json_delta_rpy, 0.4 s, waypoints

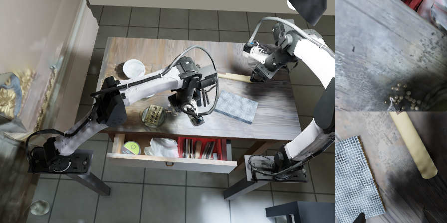R 340 -324 135, 17 24 -96, 78 -63 -1, 50. L 215 -41 68, 0 1 -100, -54 84 1, 11. Camera -214 8 886, 45 1 -89, 3 -100 1

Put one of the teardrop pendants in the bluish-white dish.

{"left": {"position": {"x": 105.2, "y": 123.3, "z": 3.6}, "rotation": {"roll": 0.8, "pitch": 0.5, "yaw": 24.8}, "grip": 0.08}}
